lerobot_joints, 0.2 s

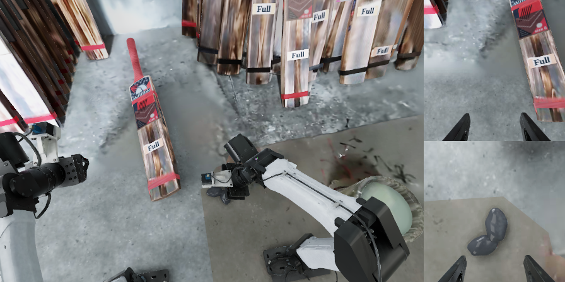R joints 27 88 55 -44 -20 -57, 243 -64 74, 3 40 -92, 100 -8 0, 66. L joints 20 76 81 -62 11 16, 319 333 257, 57 0 -82, 1 -100 0, 58. Camera 65 10 783, 45 -7 -89, -16 -99 0
{"right_j1.pos": 26.5, "right_j2.pos": 88.2, "right_j3.pos": 54.9, "right_j4.pos": -44.2, "right_j5.pos": -20.2, "right_j6.pos": -57.3, "right_grip.pos": 70, "left_j1.pos": 20.2, "left_j2.pos": 76.0, "left_j3.pos": 80.9, "left_j4.pos": -61.6, "left_j5.pos": 11.4, "left_j6.pos": 16.1, "left_grip.pos": 62}

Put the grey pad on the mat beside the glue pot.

{"right_j1.pos": 28.0, "right_j2.pos": 92.0, "right_j3.pos": 51.1, "right_j4.pos": -35.6, "right_j5.pos": -21.1, "right_j6.pos": -56.0, "right_grip.pos": 70, "left_j1.pos": 20.2, "left_j2.pos": 76.0, "left_j3.pos": 80.9, "left_j4.pos": -61.6, "left_j5.pos": 11.4, "left_j6.pos": 16.1, "left_grip.pos": 61}
